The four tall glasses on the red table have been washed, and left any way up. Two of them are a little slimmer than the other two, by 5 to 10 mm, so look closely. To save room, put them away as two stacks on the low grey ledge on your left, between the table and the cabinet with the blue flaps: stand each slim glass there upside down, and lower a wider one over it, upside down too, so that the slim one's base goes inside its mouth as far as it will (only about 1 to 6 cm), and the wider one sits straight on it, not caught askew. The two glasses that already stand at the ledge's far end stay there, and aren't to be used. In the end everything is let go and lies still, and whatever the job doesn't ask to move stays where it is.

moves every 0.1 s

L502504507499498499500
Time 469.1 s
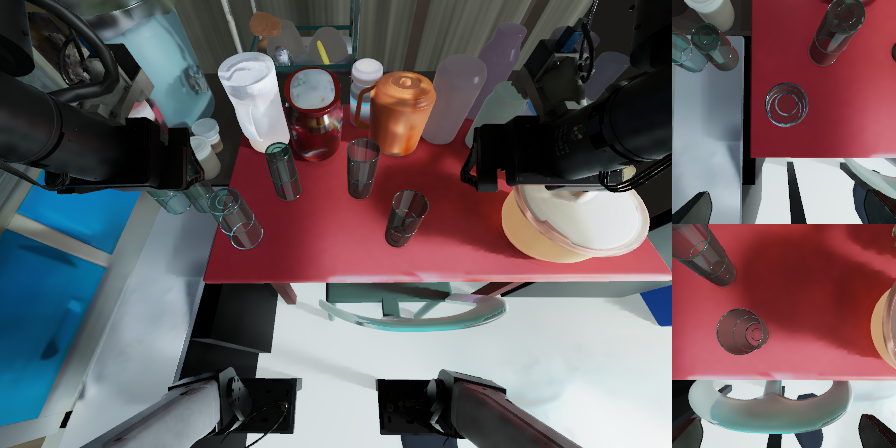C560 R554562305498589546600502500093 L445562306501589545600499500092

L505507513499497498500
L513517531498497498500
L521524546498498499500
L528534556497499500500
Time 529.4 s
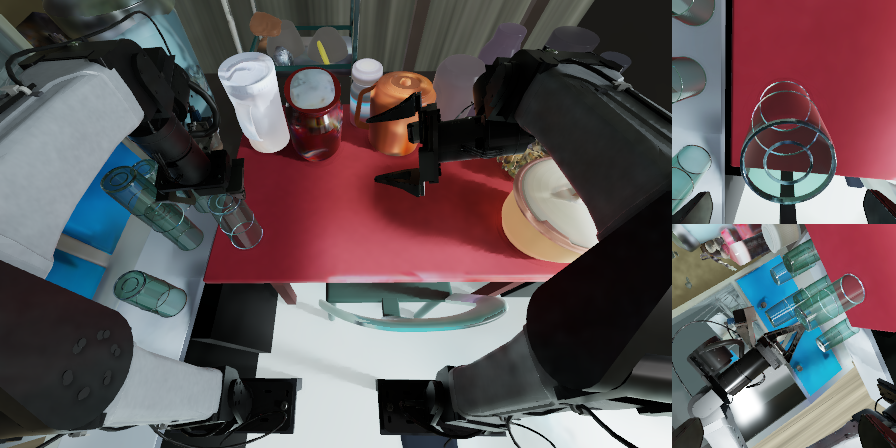C560 R515569325407533517521585452092 L445595320499599514599500511091

L500495501
L500495501
L500495501
L500496501
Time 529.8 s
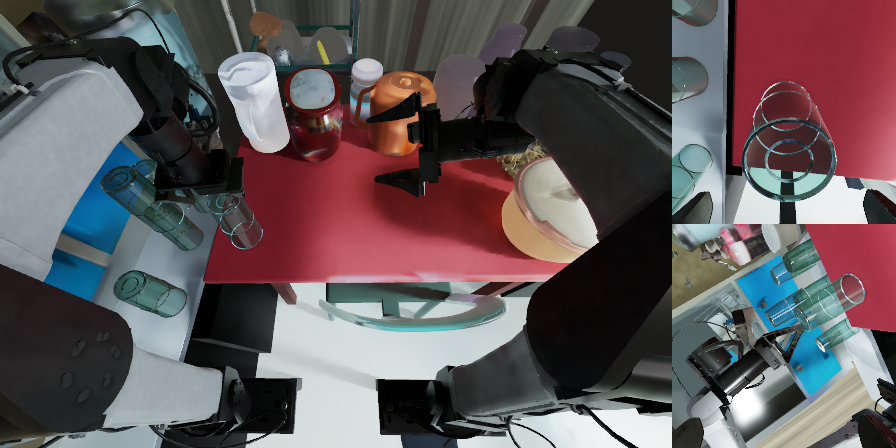C560 R515569325407533517521585452092 L445594320498599514599500511091

L500497501
hold
hold
hold
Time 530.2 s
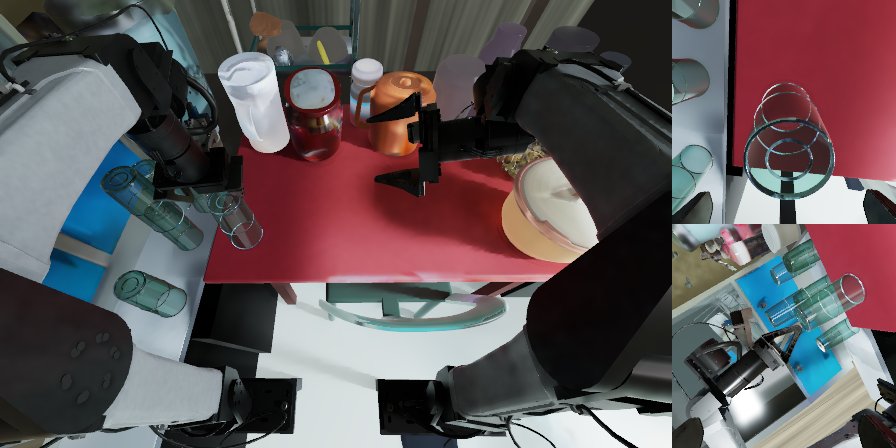C560 R515569325407533517521585452092 L445593321498599515599500511091

hold
L500509502
L501517503
L501533505
L501549502497501499500
L501551499495500499500
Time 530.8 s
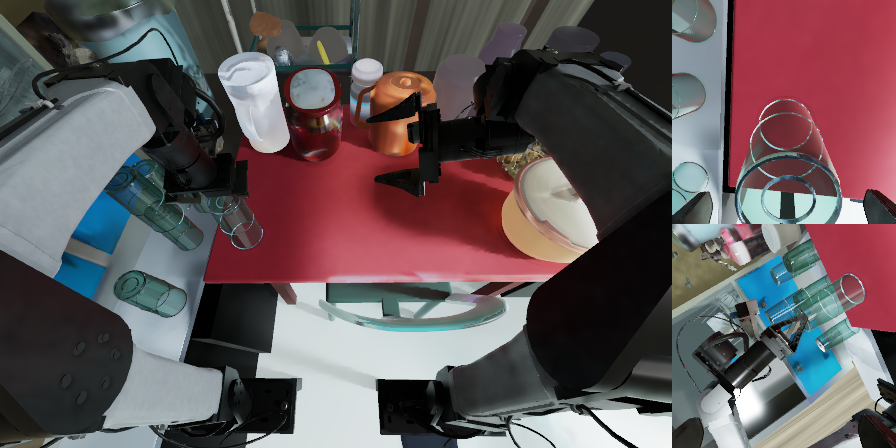C560 R515569325407533517521585452092 L445599324497598520599500511092

L501549498495500499500
L501542497494500499500
L502538494493500499500
L502529494494500499500
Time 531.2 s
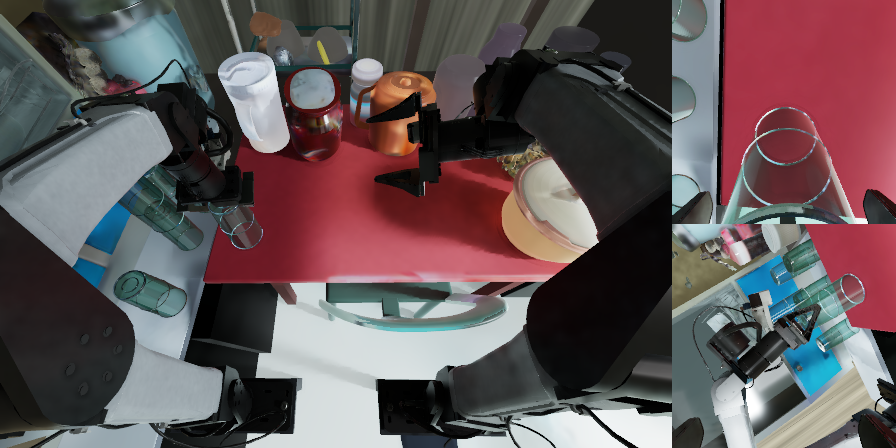C560 R515569325407533517521585452092 L445607325497598520599500511092

L501523494495500499500
L501520494495500499500
L501520494495500499500
L501519495495500499500
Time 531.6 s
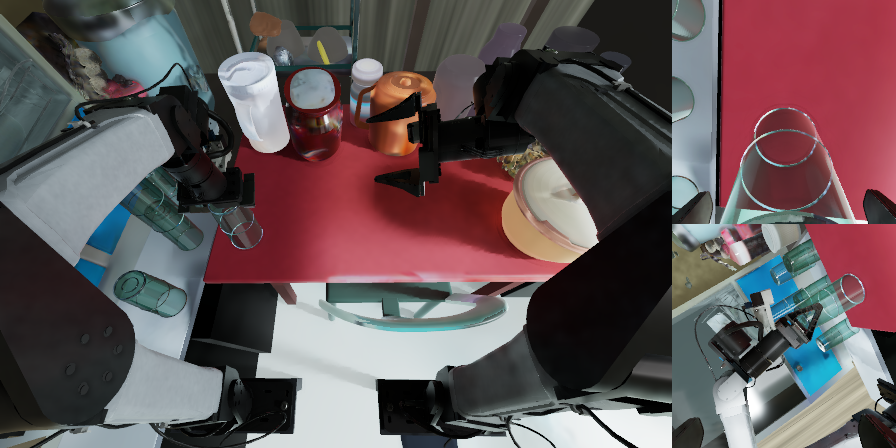C560 R515569325407533517521585452092 L445608325497598520599500511092

L501519495495500499500
L501516495495500499500
L501510497497500499500
L500504499
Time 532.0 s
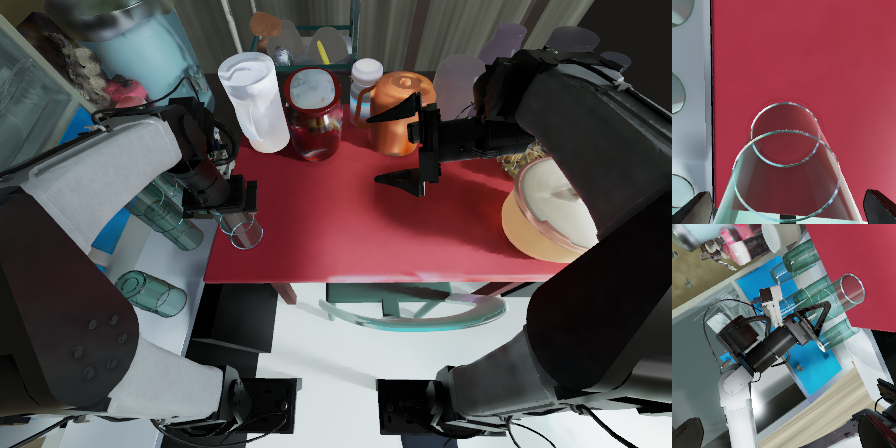C560 R515569325407533517521585452092 L445613323498599515599500511092

hold
hold
hold
L500501500500500500460
L500500500500500500460
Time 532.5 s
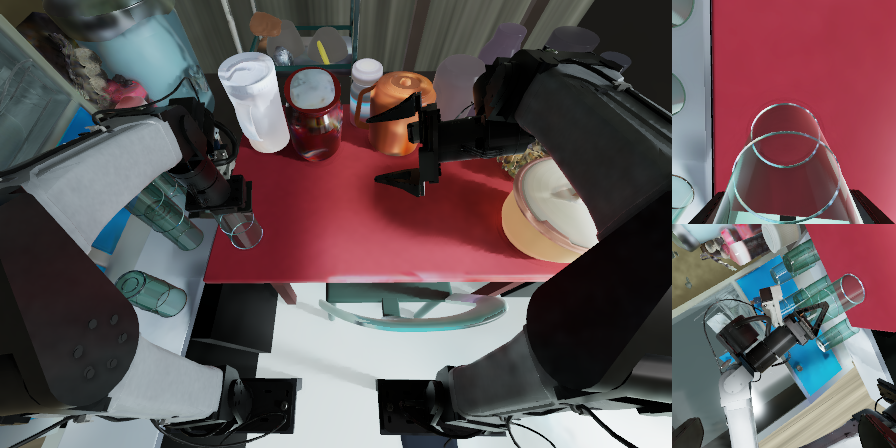C560 R515569325407533517521585452092 L445613323498599515599501511066

L500500500500500500460
L500500500500500500460
L500500499500500500460
L500500500500500500460
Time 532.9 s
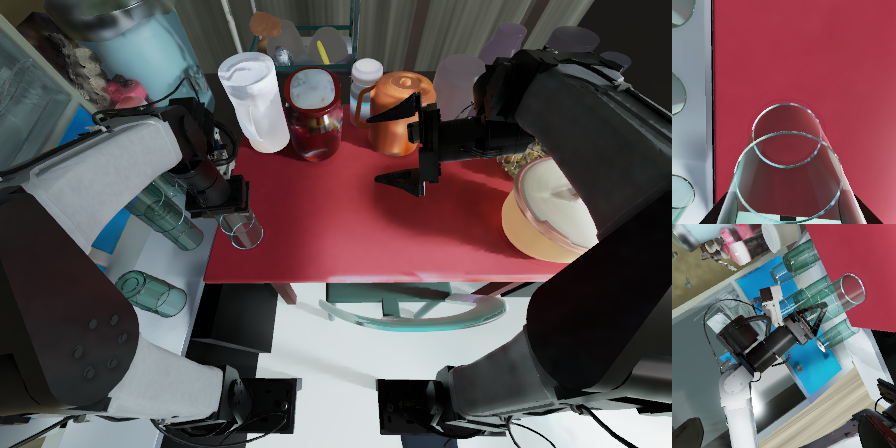C560 R515569325407533517521585452092 L445613323498599515599501511062

L500497499
L500493499
L502480499500501498490
L505467500500503497490
L494451489502500495490
L482441480506496493490
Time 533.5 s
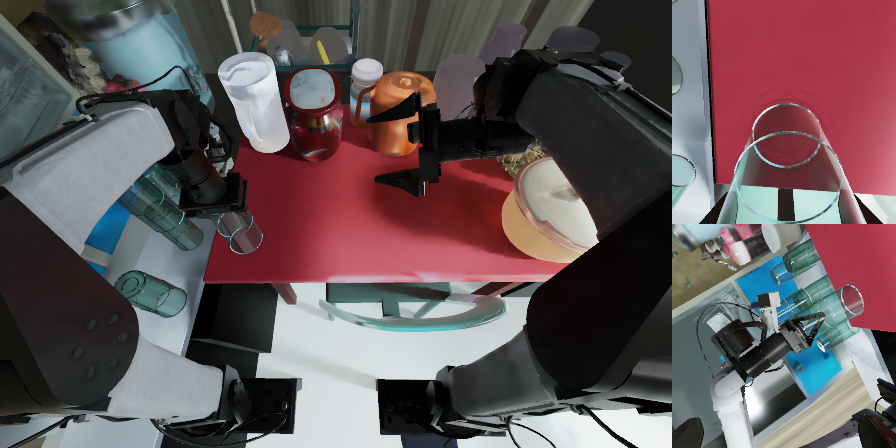C560 R515569325407533517521585452092 L445608318502600507599498511062

L468443458506490494490
L459443447509486497490
L457450441510484501490
L459462433507482502490
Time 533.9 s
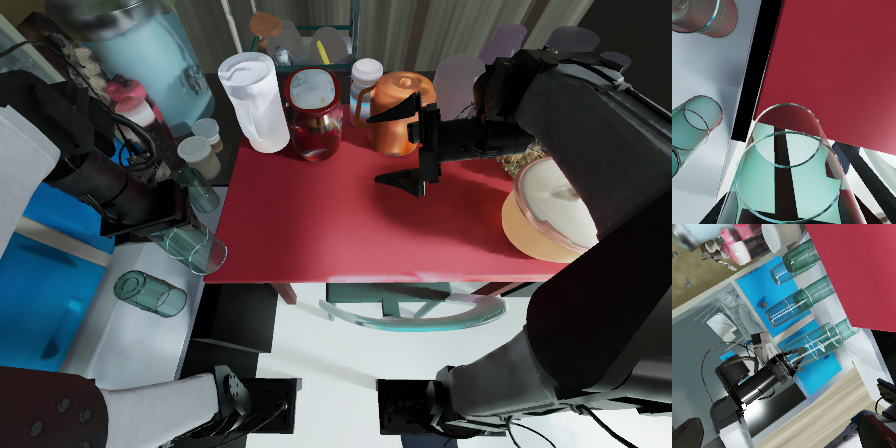C560 R515569325407533517521585452092 L431593299503599511595494532062

L461473429505479505490
L461477430505477508490
L461481443506476511490
L459485454505476512490
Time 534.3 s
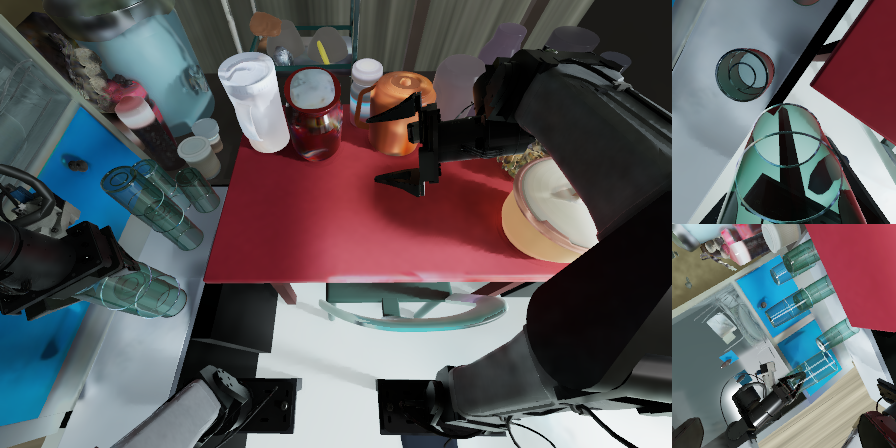C560 R515569325407533517521585452092 L417587278494599515581496559062

L468493479503485508490
L475498499502494506490
L487498505501500503490
L492497502
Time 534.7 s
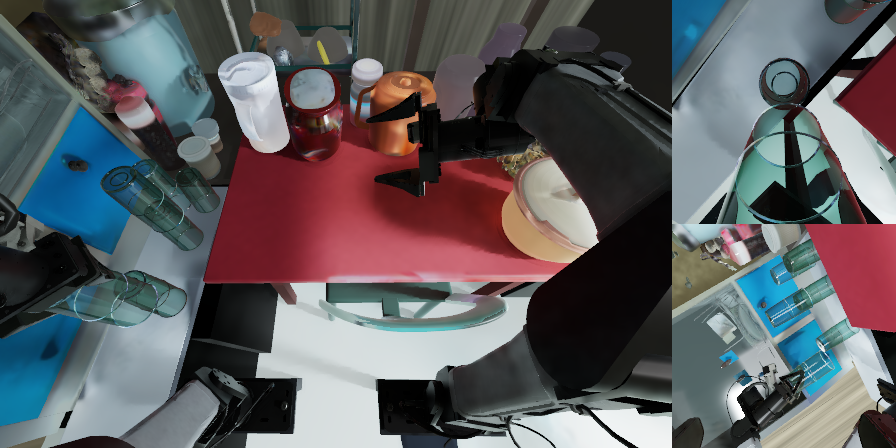C560 R515569325407533517521585452092 L410588276489598514575499566062

L496493500501501503490
L496492500502501504490
L496492499502501504490
L496492499502501504490
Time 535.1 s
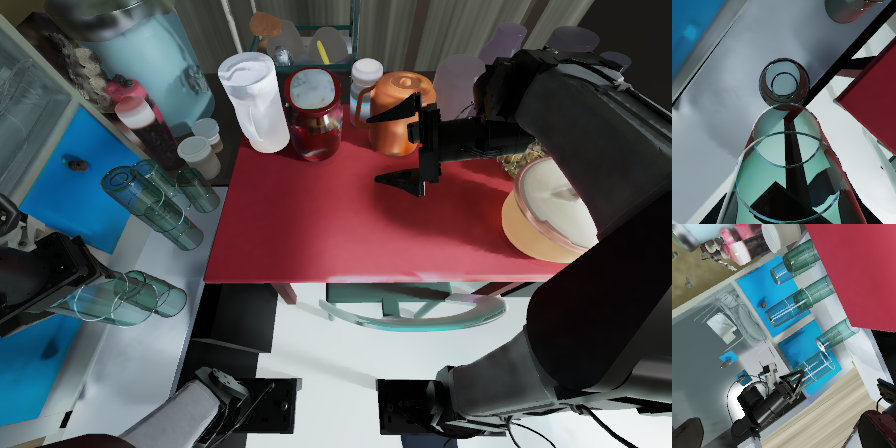C560 R515569325407533517521585452092 L410589276489598514575499566062

L497492499502500503490
L497492500502500503490
L498492500502500503490
L498493501502500503490
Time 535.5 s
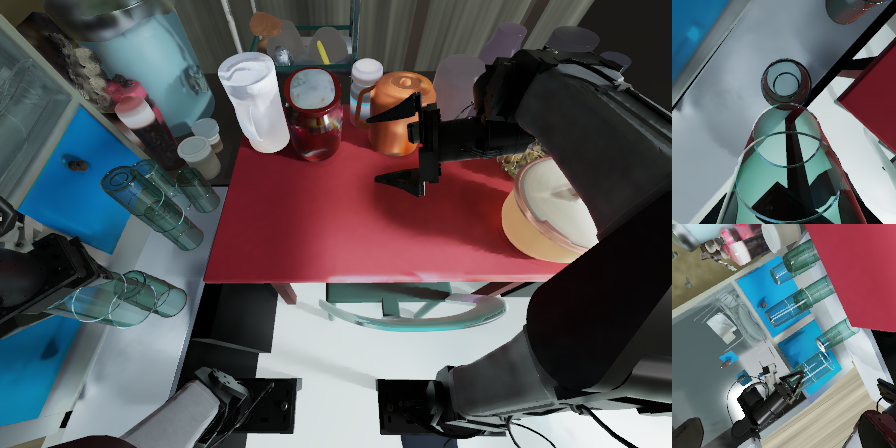C560 R515569325407533517521585452092 L410588275488598515576499565062

L498494501
L498496501
L499498501
hold
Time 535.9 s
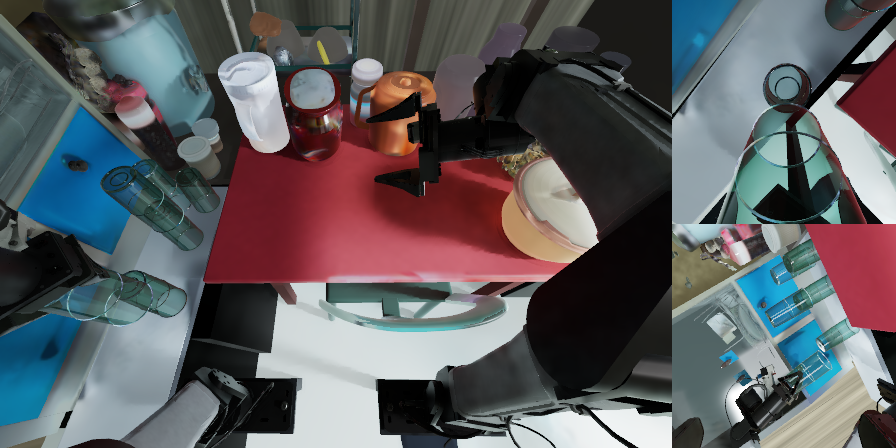C560 R515569325407533517521585452092 L410587276486598516576500565062

hold
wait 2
L495503506
L491505512501500499490
L488508514
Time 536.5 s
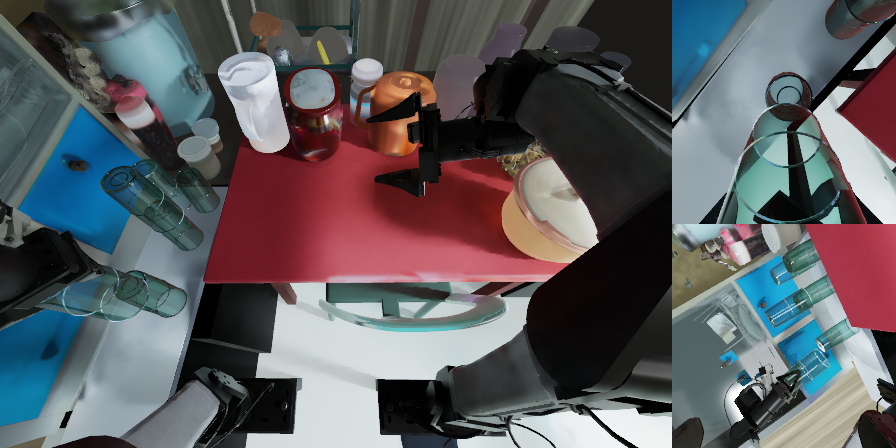C560 R515569325407533517521585452092 L408586277484597518576500565062

L489511513501500497490
L492512510500501497490
L494512509501502497490
L498514507500505497490
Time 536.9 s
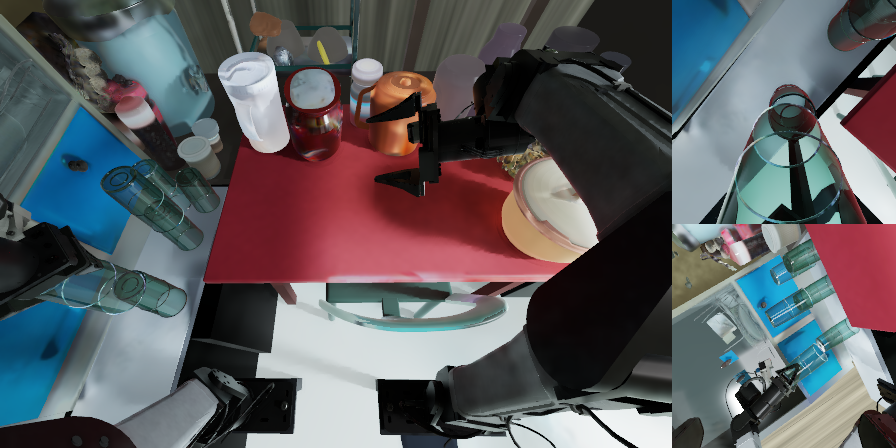C560 R515569325407533517521585452092 L403588281483597519576500565062

L500516506500507497490
L503517504499511496490
L506519503497514495490
L507520502496517495490
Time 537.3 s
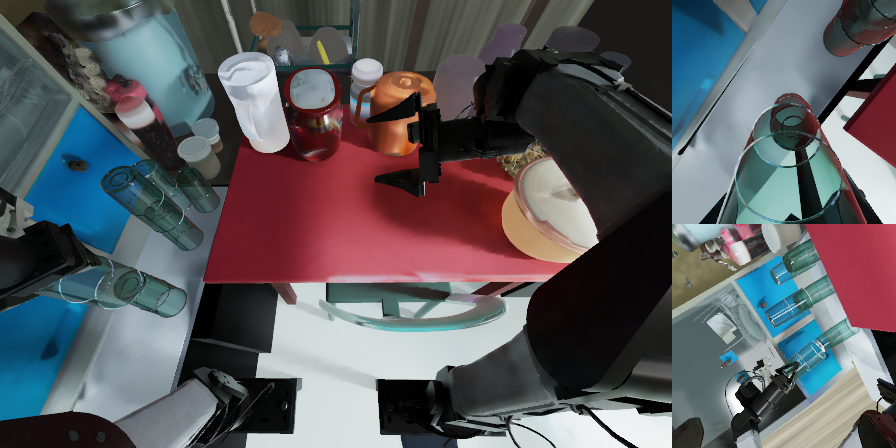C560 R515569325407533517521585452092 L402589282483596521582502557062

L506518503497520495490
L506517503497522495490
L505516503497523496490
L505514503497524496490
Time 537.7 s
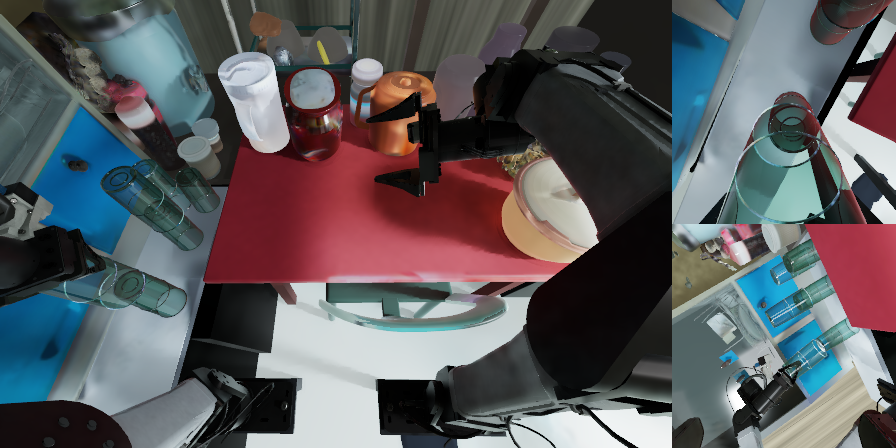C560 R515569325407533517521585452092 L402591283487597522591503540062

L505512503498524496490
L504510504498524496490
L503510504497524496490
L502511504496522495490
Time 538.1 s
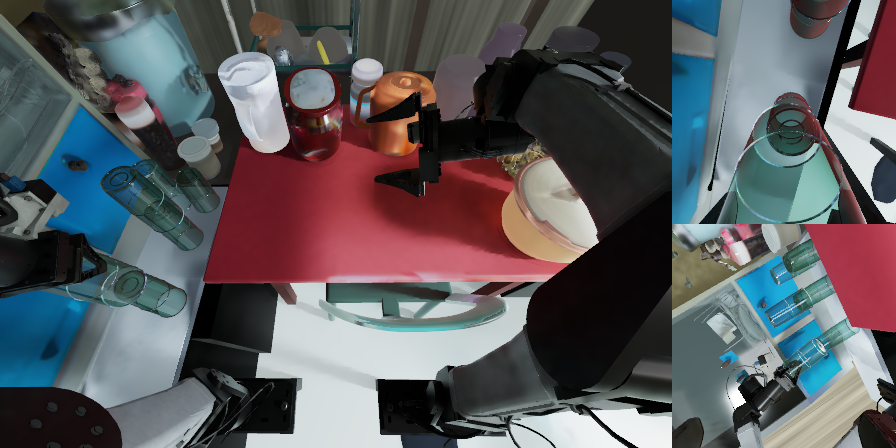C560 R515569325407533517521585452092 L401591284491597523598504522062

L502511504496521495490
L501513503495518494490
L501514503495516494490
L501516503495512494490
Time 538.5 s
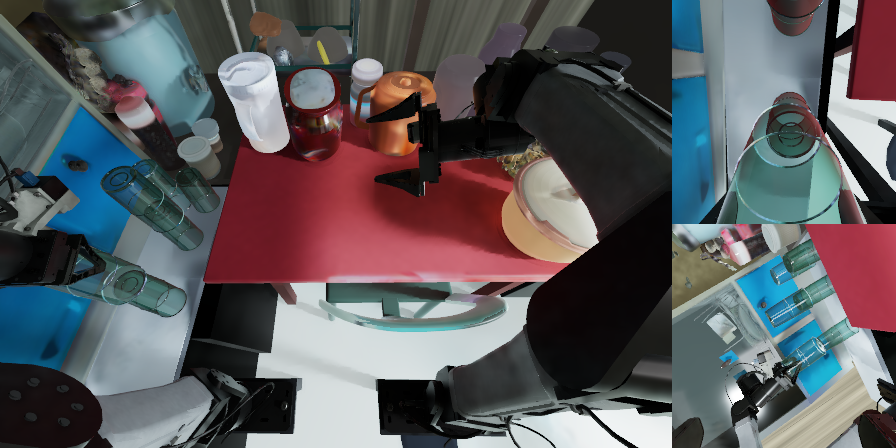C560 R515569325407533517521585452092 L400591285497598521600503503062

L501519503495509493490
L502522503495507493490
L502526503494505492490
L503530502494504492490
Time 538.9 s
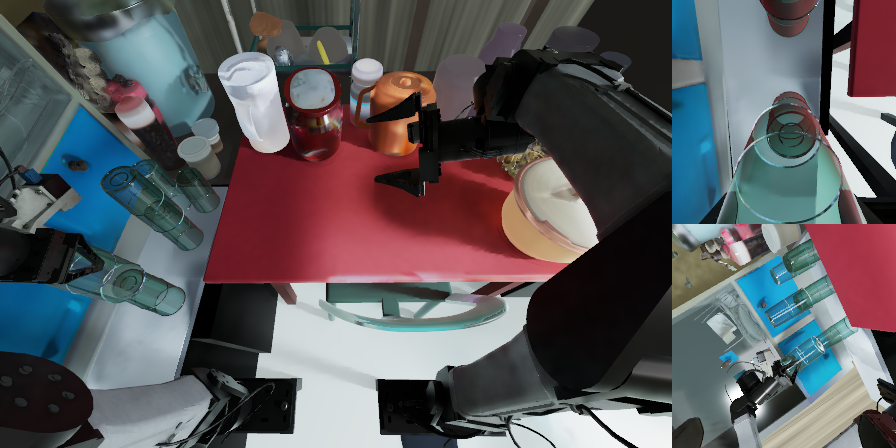C560 R515569325407533517521585452092 L399591286498598521600502498062

L503535502494504491490
L504534500494503491490
L504534500493503491490
L504534500493503491490
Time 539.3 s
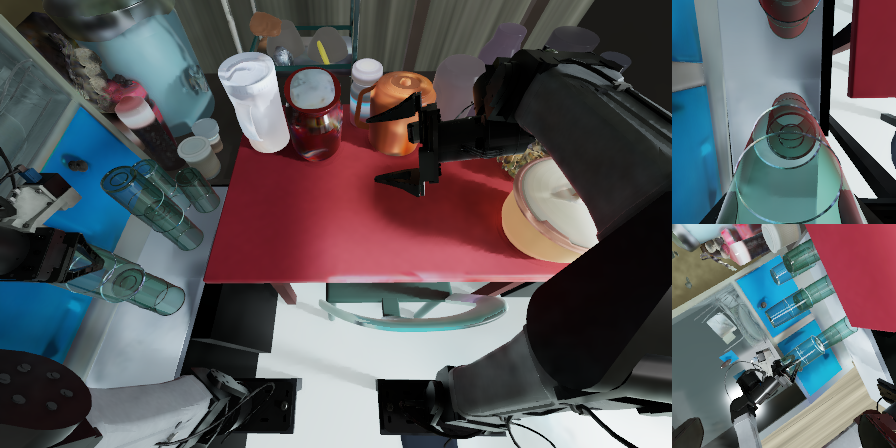C560 R515569325407533517521585452092 L399591287499598521600502497062

L504534499493503492490
L504534498493503492490
L504534498493503492490
L504534498493503492490
L504534498493502492490
L504534498493502492490
L504534498493502492490
L504534498493502492490
L504534498493502492490
L504534498493502492490
L500500500500500500490
hold
hold
hold
L501501502
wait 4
L500497500
L500493500
L500490500
L502490499
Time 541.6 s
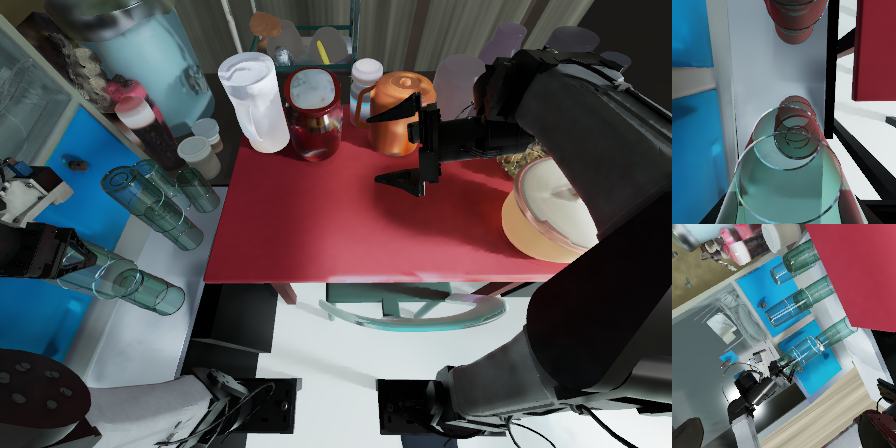C560 R515569325407533517521585452092 L398588287496597523600505497062

L504495498499500497490
L503499499498500497490
L504503498498500497490
L504504498498500497490
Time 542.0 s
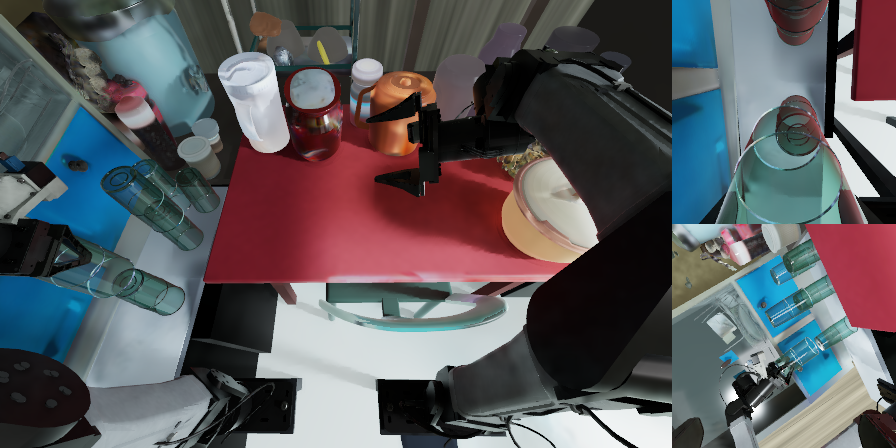C560 R515569325407533517521585452092 L398586287496597523600505497062

L504504498498500497490
L504504498498500497490
L503504499499500497490
L502503500
L502502500
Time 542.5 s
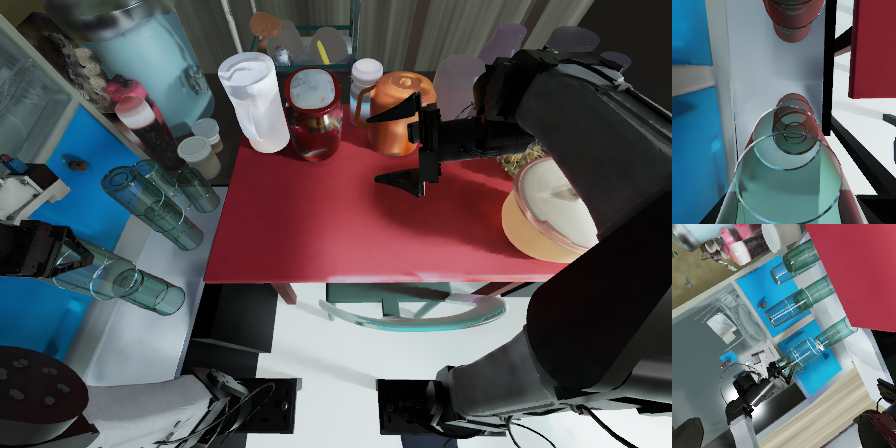C560 R515569325407533517521585452092 L398587287497598522600503497062

L502501500
L502501500
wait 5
L501501499500492498490
L502502497500483497490
L504502494501474496490
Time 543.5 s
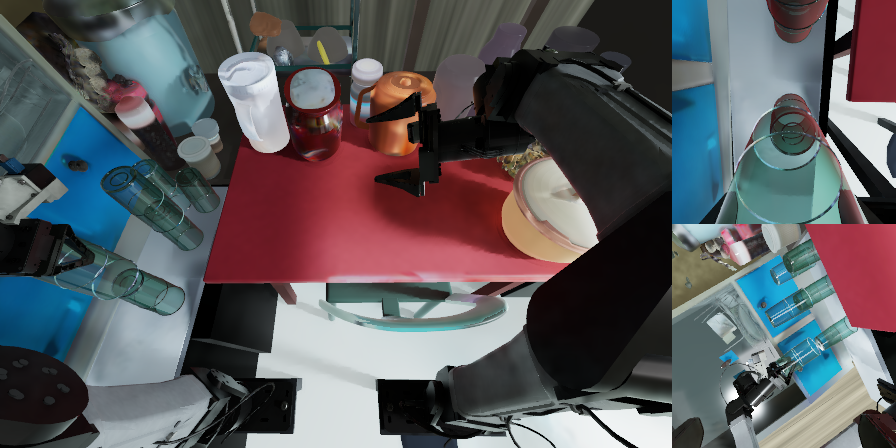C560 R515569325407533517521585452092 L399588287498598521600501505062

L505503490501468497490
L506500489502465499490
L506496487503463501490
L506497486502463502490
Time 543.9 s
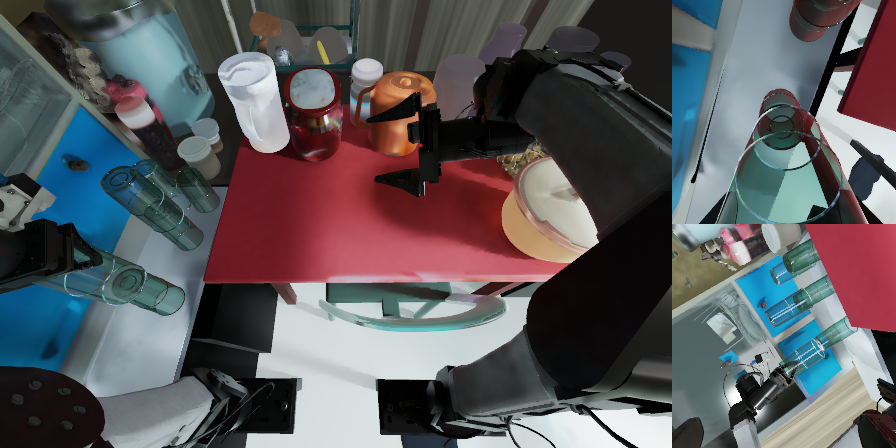C560 R515569325407533517521585452092 L402589284495597522593496536062

L506498486502463502490
L506499488501469502490
L506499490501474503490
L504499493501483504490
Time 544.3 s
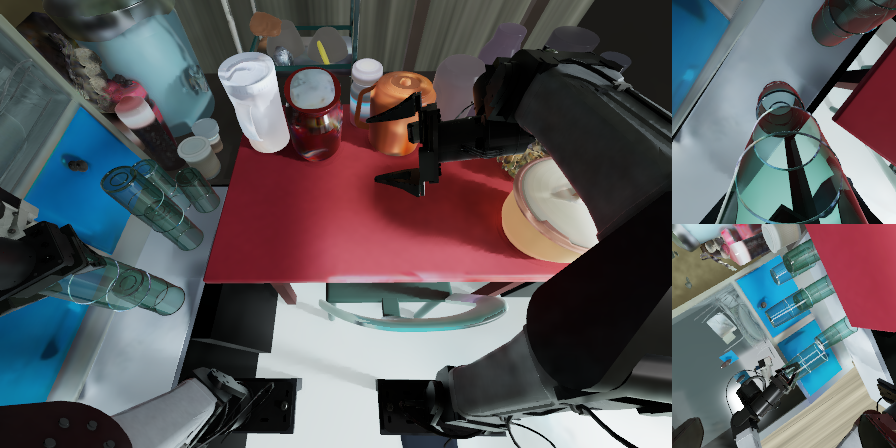C560 R515569325407533517521585452092 L404589282490597521580495560062

L502499494500489504490
L500499496500494504490
L499499497499496504490
L498499497499498504490
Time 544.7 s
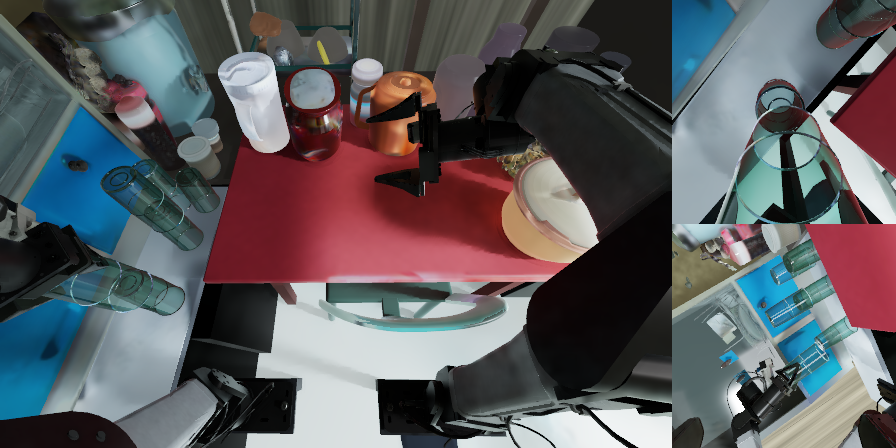C560 R515569325407533517521585452092 L405589281489597521576495565062

L498498497499498504490
L498498497499498505490
L498498497499499504490
L499499498
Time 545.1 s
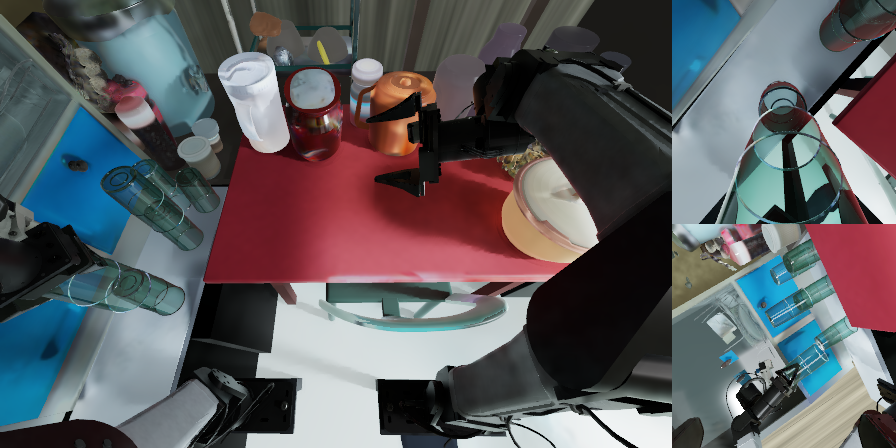C560 R515569325407533517521585452092 L405588281486597521576497565062

hold
hold
hold
hold
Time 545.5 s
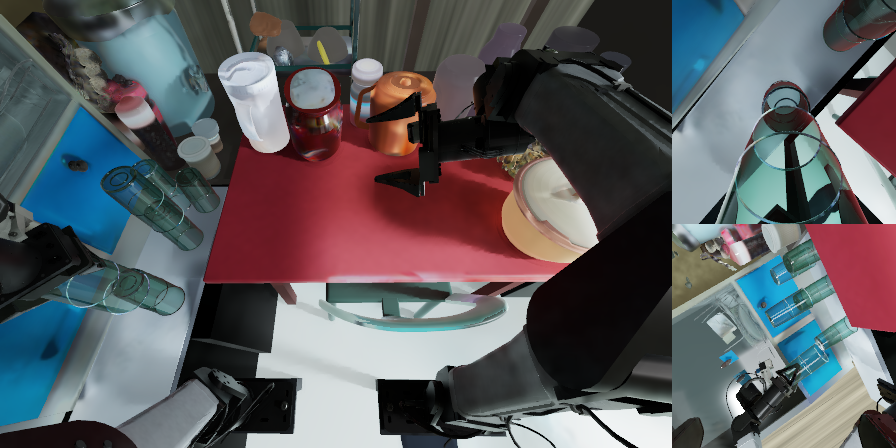C560 R515569325407533517521585452092 L405588280485597520575498566062

hold
L498502502
L496503504
L496506505
L496508505500502499490
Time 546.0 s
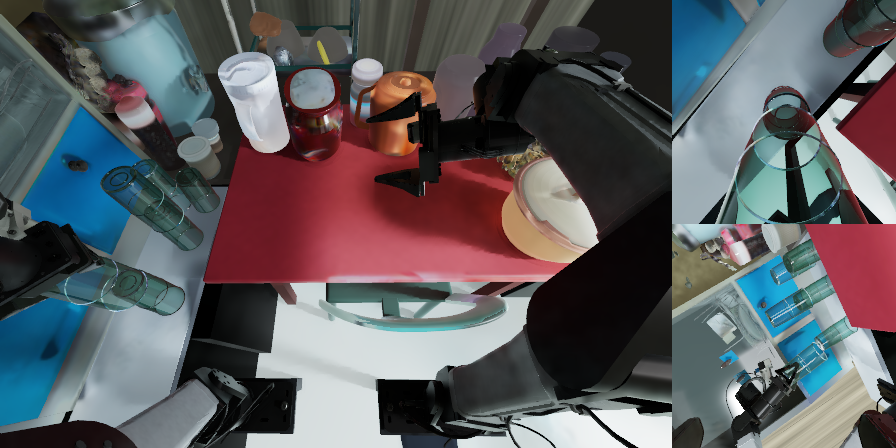C560 R515569325407533517521585452092 L404588282483596522576499565062

L497512505499505498490
L498514504499507498490
L498513504498511498490
L499511504498513498490
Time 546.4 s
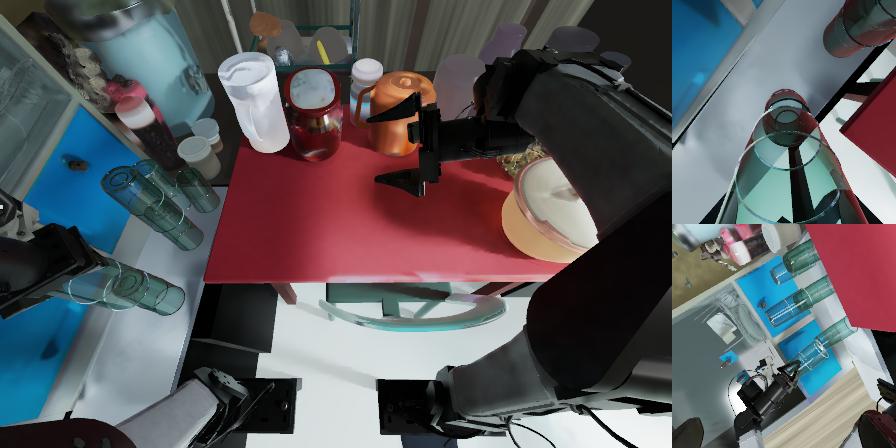C560 R515569325407533517521585452092 L403591282483596522579500562062

L499508505498516498490
L499507505499518498490
L498506506499520498490
L498505506500521498490
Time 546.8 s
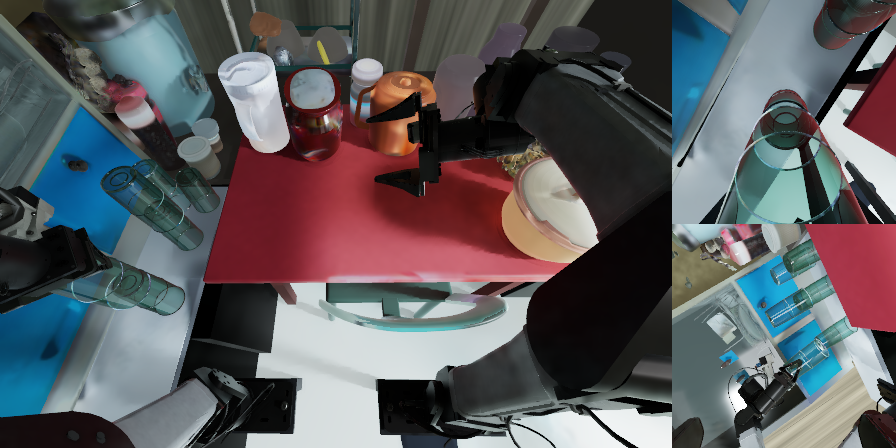C560 R515569325407533517521585452092 L403592283485596522586502551062

L497505506499521497490
L497505506499520497490
L497505505498520497490
L498506504498519496490
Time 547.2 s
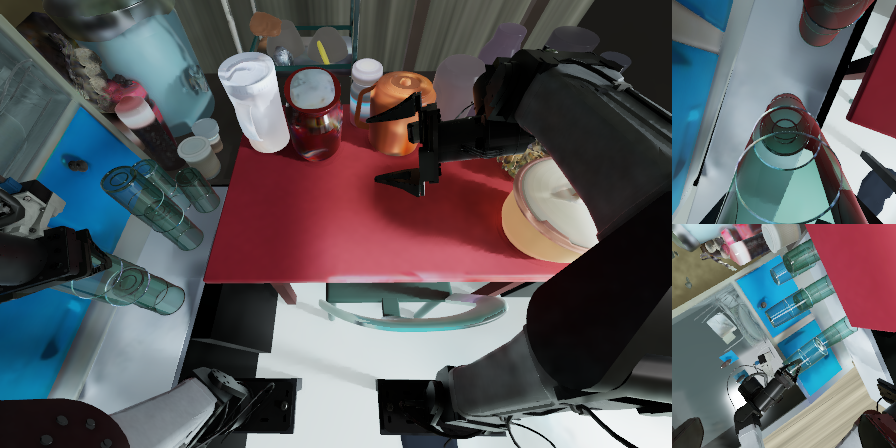C560 R515569325407533517521585452092 L402592285489596524595503532062

L497506503498519496490
L498506503498519496490
L498506502498519495490
L498507502497519495490
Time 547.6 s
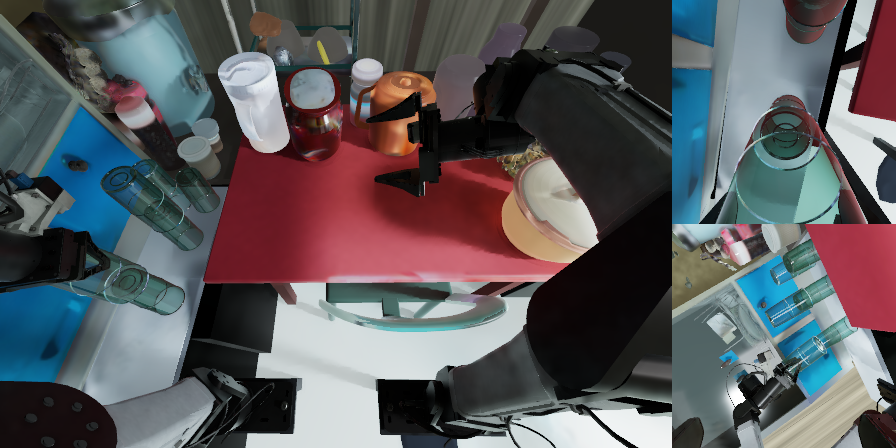C560 R515569325407533517521585452092 L401592286492597524599504516062

L498507502498519495490
L499507503498519495490
L499507502498516494490
L499508502498512493490
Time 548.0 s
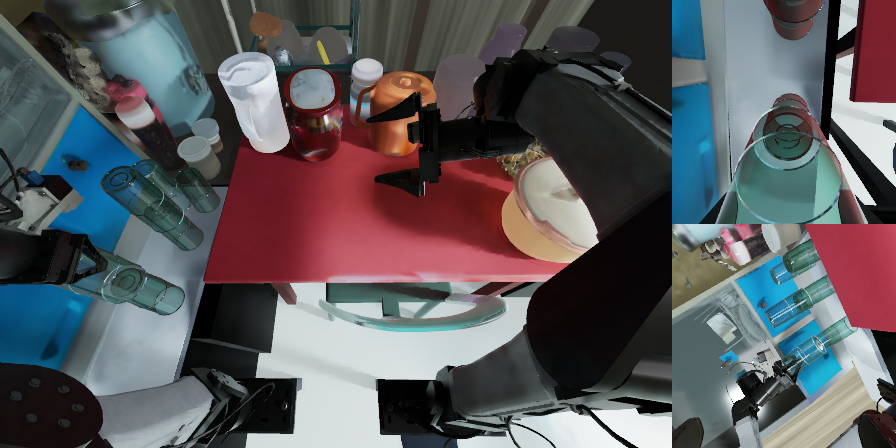C560 R515569325407533517521585452092 L400592286496597522600504500062

L499508502498508493490
L500507501499505493490
L501508500499503493490
L502508500499502493490
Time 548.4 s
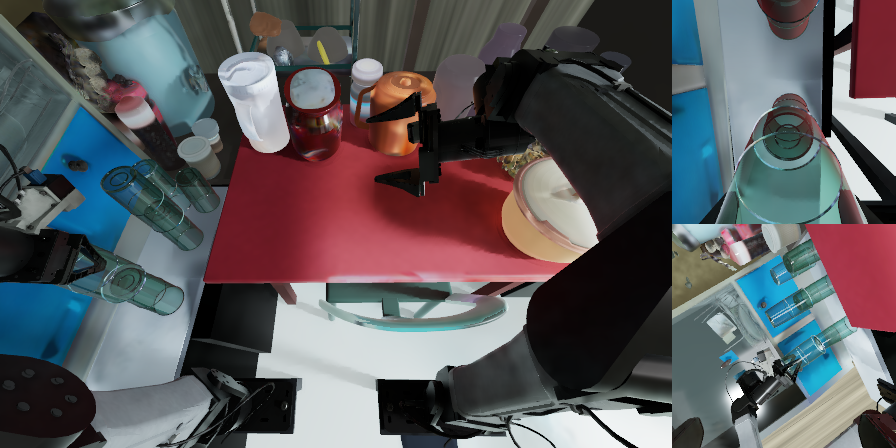C560 R515569325407533517521585452092 L399592287498598522600503496062

L502508500499502493490
L502508500499501494490
L503508500499501495490
L504508499499500496490
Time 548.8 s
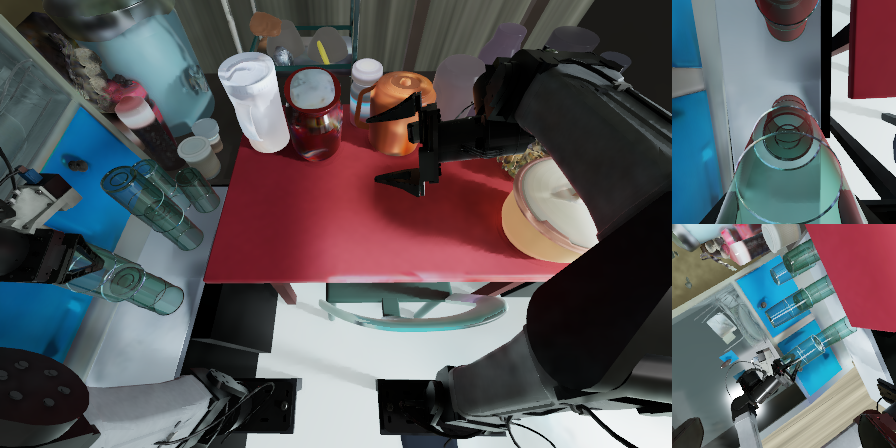C560 R515569325407533517521585452092 L399592287499597522600502495062

L505508499499500496490
L505508499499500496490
L505508499498500496490
L505508499498500496490
L504508499498500496490
L504507499500498495490
L504507499501496493490
L504507498500493493490
